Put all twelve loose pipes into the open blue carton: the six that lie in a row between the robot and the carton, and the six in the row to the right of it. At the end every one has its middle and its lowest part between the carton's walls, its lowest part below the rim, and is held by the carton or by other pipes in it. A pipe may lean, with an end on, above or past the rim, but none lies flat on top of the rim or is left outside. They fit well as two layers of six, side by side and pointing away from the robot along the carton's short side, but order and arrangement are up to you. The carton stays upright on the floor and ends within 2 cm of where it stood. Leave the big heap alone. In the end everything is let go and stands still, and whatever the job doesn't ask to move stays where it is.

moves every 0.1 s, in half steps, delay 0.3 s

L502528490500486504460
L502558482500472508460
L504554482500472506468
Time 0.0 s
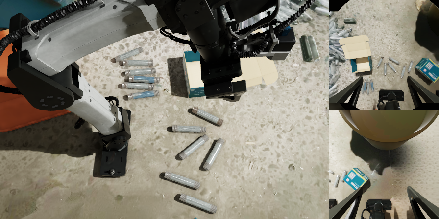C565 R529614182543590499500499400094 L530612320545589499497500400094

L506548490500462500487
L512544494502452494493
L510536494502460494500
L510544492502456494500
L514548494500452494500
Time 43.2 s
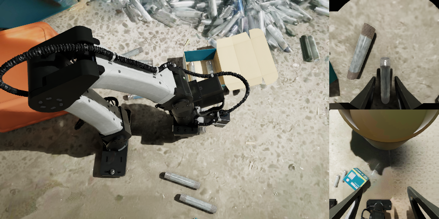C565 R529614182543590499500499400094 L515686320521598497495498400041

hold
L500500500500500500468
L500500500500500500468
L500500500500500500484
L500500500500500500491
L500500500500500500491
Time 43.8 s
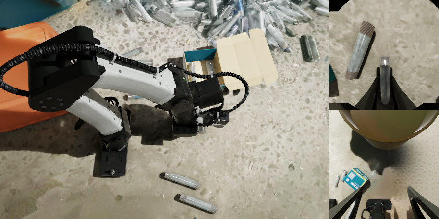C565 R529614182543590499500499400094 L515686320520598497495498400022

L500500500500500500491
L500458502500496500490
L500414502
L506400514500478498490
L508404526502462496490
L498432536500450502490
L488450544500442508490
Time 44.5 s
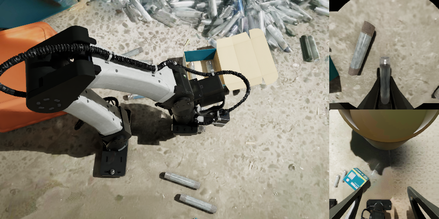C565 R529614182543590499500499400094 L516682320520598497496498400019

L492450554502438506490
L500450558502438504490
L502454562502438504490
L502458564502438504490
L500460564504438504490
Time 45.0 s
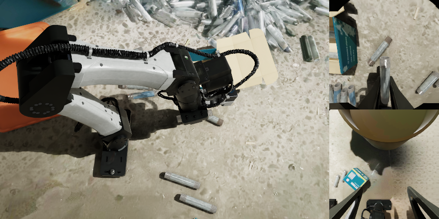C565 R529614182543590499500499400094 L518671325522598502523497403019

L500460564504438504490
L499462566504438504490
L501462568504436504490
L501464568504436504490
L499466568504438504490
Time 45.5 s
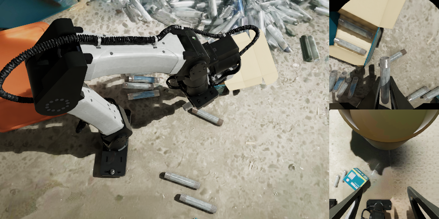C565 R529614182543590499500499400094 L521666335520598509555496417019

L497468568504438504490
L495472570504436504490
L497474570506436504490
L497476570506436504490
L495482570506438506490
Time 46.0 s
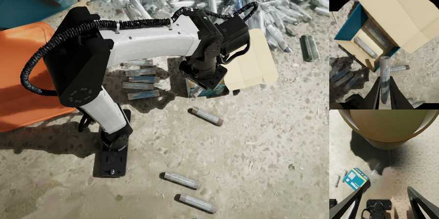C565 R529614182543590499500499400094 L524662346515598514581496441019

L493486570506436506490
L491496568506436506490
L491502566506436506490
L490514558506436506490
L490520552506436506490
